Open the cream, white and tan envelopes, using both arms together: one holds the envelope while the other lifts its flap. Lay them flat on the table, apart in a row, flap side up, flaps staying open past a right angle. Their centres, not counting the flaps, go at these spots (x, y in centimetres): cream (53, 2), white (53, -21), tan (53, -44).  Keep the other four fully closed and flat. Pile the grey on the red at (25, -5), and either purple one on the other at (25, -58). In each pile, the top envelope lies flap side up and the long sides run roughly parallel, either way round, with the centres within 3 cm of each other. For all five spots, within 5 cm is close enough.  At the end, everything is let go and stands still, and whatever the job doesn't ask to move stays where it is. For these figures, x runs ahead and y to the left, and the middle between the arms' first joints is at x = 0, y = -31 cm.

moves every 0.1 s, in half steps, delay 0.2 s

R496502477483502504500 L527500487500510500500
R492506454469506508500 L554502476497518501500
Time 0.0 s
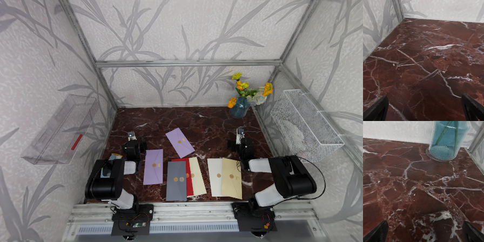C551 R583700383506551586600492497095 L422702379472544585596508527095

R490502436457508511500 L574500464497526501492
R485506432452510514500 L584494466499530502492
R487522422441512514500 L580494464499530502491
R488536412436512512500 L581500462497530501495
R491536405434512511500 L581502460497530501493
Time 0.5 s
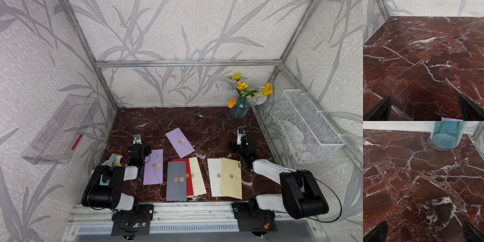C551 R581697376504564577600498496095 L433703374483545588599508515087

R490528402436512512500 L580502460497528501500
R488522403437512514495 L580504460497528503494
R486518403439510515495 L577504461497528503500
R484516402439510515495 L575504460497526503494
R482514401439510515500 L571504459497524503495
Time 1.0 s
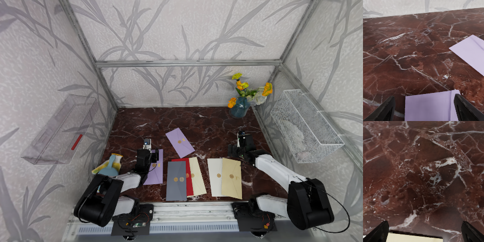C551 R579700363503587549599503489091 L451703367503546589599508492076

R482512401439510513500 L571504459497524503493
R482512401439510513500 L566504461497522503495
R482512397439508515500 L566504461497520501494
R480512394439508515500 L565504463497520501500
R479518393451506511500 L565502463498520499493
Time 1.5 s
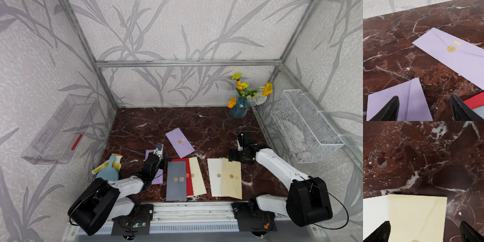C551 R577702349496598518598508481088 L469704359522548585595510470066

R480522394463506507500 L567500465498520499495
R486518420475504503500 L569500466498520499493
R494510442482504502500 L572498469498520499500
R499502470489504500500 L576492473498520499494
R500502478491502501500 L579488477501520498500
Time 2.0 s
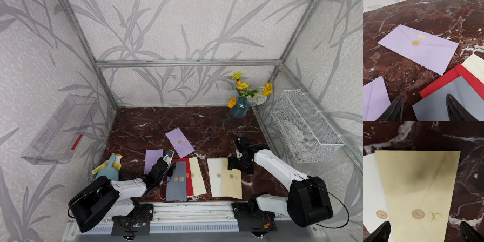C551 R573705335490599497597509477088 L484706349538551577587510451056

R502502479494500500500 L580488475501520498493
R502502479494500500500 L578492474501520498495
R501502481494500500500 L580488475500520496493
R503500482492500499500 L583484474500522494500
R503502482492500499500 L587482473500524494494
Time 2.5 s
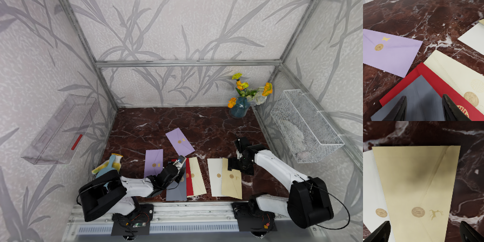C551 R573706335490599496597509475088 L500708341550554567575510435046

R503502482492500499500 L591484468500526494500
R503502482492500499500 L592486467500528494494
R503502482493500497500 L593486465500528494495
R503502482493500497500 L595486465500530494493
R502502484494500498500 L596484466500530494495
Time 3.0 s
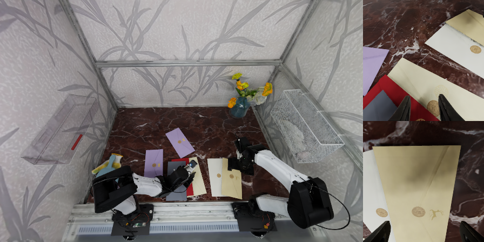C551 R573705334490599496596509475088 L516708334561556556563509423036

R501502485 L597484464500530494493
R501502485494498500500 L596484462500532494500
R501502485494498500500 L594486461500532496494
R501500485 L592490460500532496500
R501502485 L565492471499524497500
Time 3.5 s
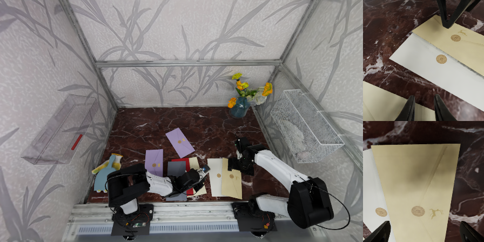C551 R573706334490599496596509475088 L533708328571556543548507413025

R501502485 L556498470498522499495
R502502488 L552498471500522500495
R502502488 L558498471500522500500
R502502488 L543498476500516500500
R502502488 L535498481500514500500
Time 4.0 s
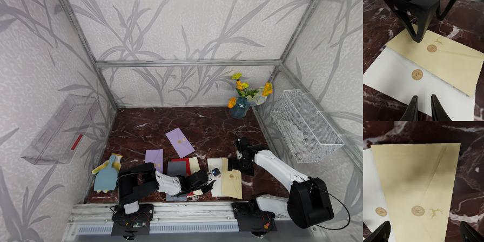C551 R573706334490599496596509475088 L545708322577556532535505407018

R502500488 L532498482500514500500
R502500488 L534498483500514500500
R502502490 L532498482500512500500
R500500494 L530498484500510500500
R500500494 L527498485500510500500
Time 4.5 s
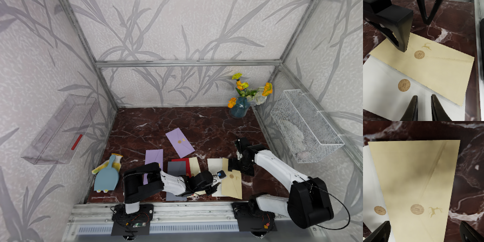C551 R573706333490599494596508475088 L551708319579556526528504404018

R500500494 L527498487500510500500
R500500494 L526498488500510500500
R500500496 L523498490500508500500
R500500496 L518498492500506500500
L514498492
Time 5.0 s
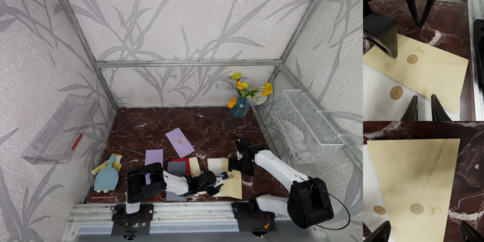C551 R573706333490599494596508475088 L554708318580557522524504403018

L511496493
L511496493
L510496495
L512494496
L512494496
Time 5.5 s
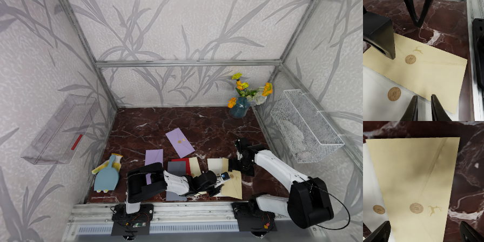C551 R573706333490599493596508475088 L555709317579557521523504403018

L512494496
L512494496
L512494496
L510496495
L508498497
L508498497
L508498497
L505498498
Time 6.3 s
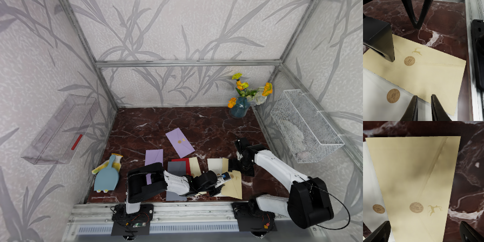C551 R573706332490599493597508475088 L556708317580557521522504403018

L505498498
L505498498
L504498500
L504498500
L504498500
L504498500
L504498500
L504500500
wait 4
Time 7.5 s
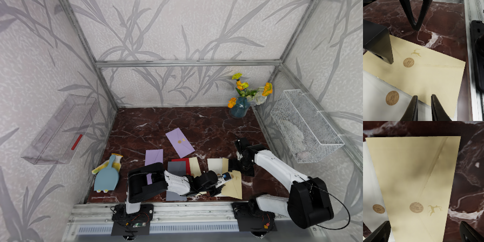C551 R573706332490599493597508475088 L556708317580557520522504403018

hold
R508520490 L513520488501504498500
R515538482 L524538477
R515538482 L523536479501506498500
R510532495 L517514489
R505526510508502501500 L513484505503498493500
R503530508506502500500 L510480508503498493500
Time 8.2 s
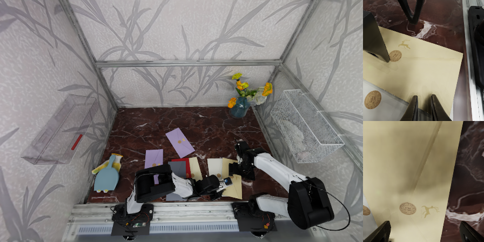C551 R575711328491599489597506476088 L558716313579560517518504402018

R506530500503502499500 L505484508502498494500
R508528495497502497500 L503488508502498494500
R509522488494502498500 L503488508502498494500
R508516490 L503488508502498494500
R509516488494502498494 L503488508502498494500
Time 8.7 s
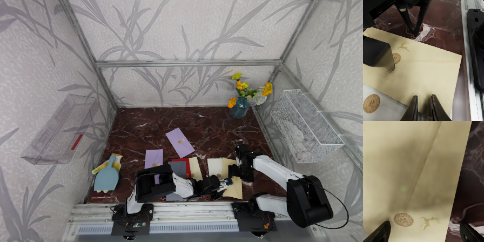C551 R575715328491599490597507477088 L559715313579558517518504402018

R511518483493502497494 L503488508502498494500
R513522477491502495494 L502490505
R519524473488502491500 L502492507
R521528467486502491500 L500494506
R523526468487502489488 L500494506
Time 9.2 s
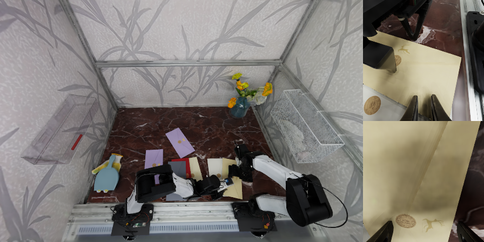C551 R574716328489599490597509477081 L559714313580557517518504402018

R523526468487502489494 L500494506
R525526467487502489488 L500494506
R525524467487504489488 L500494506
R524524466487502489488 L500494506
R520524469487502489488 L500494506
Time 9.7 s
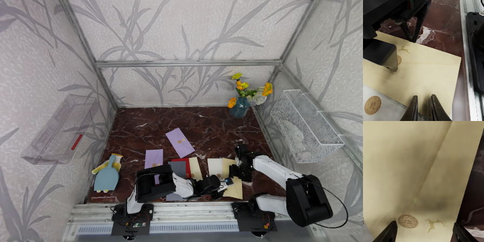C551 R574716328488599490597509477068 L560714313580557517518504402018

R520526469487502489488 L500494506
R520526471486502491488 L499496504
R518526470488504491488 L499496502
R517526472488502491488
R517526472488502491488
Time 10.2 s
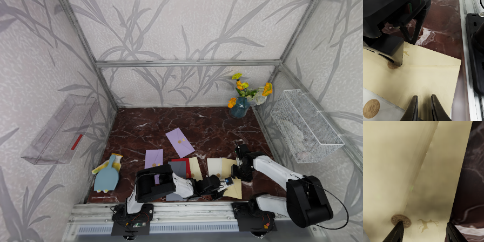C551 R575716328489599490597508476054 L560713313581556517518504402018

R517526472488502491494 L497500503
R517524472488502491494
R517524472488502491494
R517524472488502491504
R517524472488502491500
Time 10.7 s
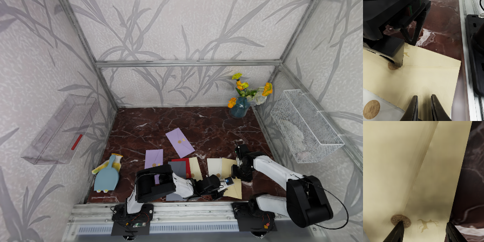C551 R575716328489599490597508476054 L560713313581556517518504402018

R517524472488502491500
R517524472488502491500
R517524472488502491500
R517524472488502491500
R517524472488502491500
R517524472488502491500 L503520497
R517524472488502491500 L510538497
R517524472488502491500 L501550496498498506500
R517526472488502491500 L491556496496498511500
R510514485493502495500 L472566494494498521500
R501502498498500499500 L455592489492498531500
R500500500 L453594489492498533500
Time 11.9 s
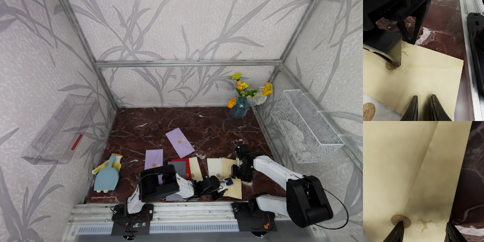C551 R575716328489599490597508476054 L561716313582555518518504402018

R499500497500500511500 L453594489492498533500
R496496499502500522500 L453594489492498533500
R492492499505498536500 L453594489491498535500
R488488498510498547500 L451594488491498535500
R488486498512498554500 L449594487490498537500
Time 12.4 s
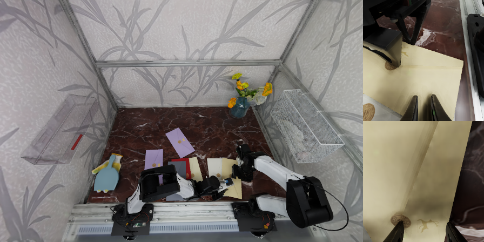C551 R575715328485598491596513476054 L561716314583553518518504402018

R487484499513496556500 L449596487490498537500
R487484499512494558500 L449596487490500537500
R487482499515492557500 L450596485490500537500
R487484499514492553500 L450596485490500537500
R487486499515492546500 L450596485490500537500
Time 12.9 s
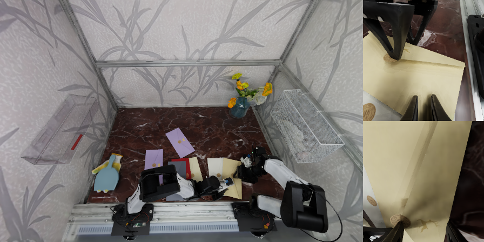C551 R577713327456590497587542475055 L562716314583553518519505402018

R487484501512496524514 L450596485490500537500
R485482501511500506513 L450594485490500537500
R489486500505502482519 L450590485491500535500
R496494499498504467511 L450590485491500535500
R505506498491506456508 L450590485491500535500
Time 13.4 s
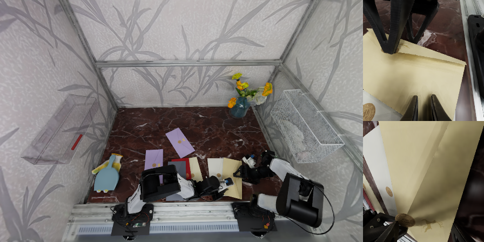C551 R577709327442581502580557480069 L562716314583553518519505402018

R513514499488512453500 L450590485490500537500
R521518502488516448500 L450590485490500537500
R531520508493518446500 L450590485490500537500
R544516514500518451494 L450590485490500537500
R552510520506518457494 L450590485490500537500
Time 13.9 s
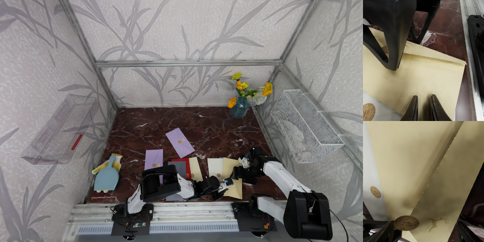C551 R574711325465594495593533482079 L562716314583553518519505402018

R557500519510516468488 L450590485490500537500
R553492518511512476488 L450590485490500537500
R546478515515510489488 L450590485490500537500
R546472513515508493488 L450590485490500537500
R541474511514506492488 L450590485490500537500
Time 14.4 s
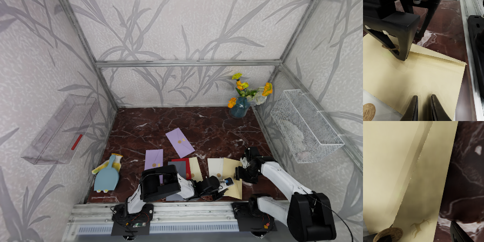C551 R580713326482598497596517478063 L562716314583552519519505402018

R529474507511502500488 L450590485490500537500
R522476504511500506488 L450590485490500537500
R519474505512500509488 L450590485490500537500
R510478508512496509488 L450590485490500537500
R501488509513496516488 L450590485490500537500
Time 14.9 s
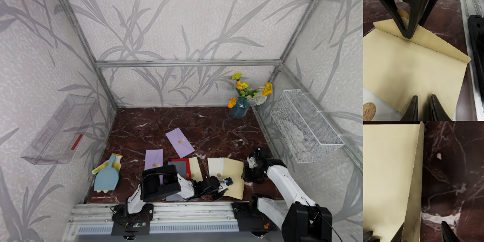C551 R586709326483598505595518474040 L562716314583552519519505402018

R496498511517498522488 L450590485490500537500
R489500511517500522488 L450590485490500537500
R481504510516496521488 L450590485488500536500
R483502511512496513489 L450590485488500536500
R489500511509498510492 L450590485490500537500
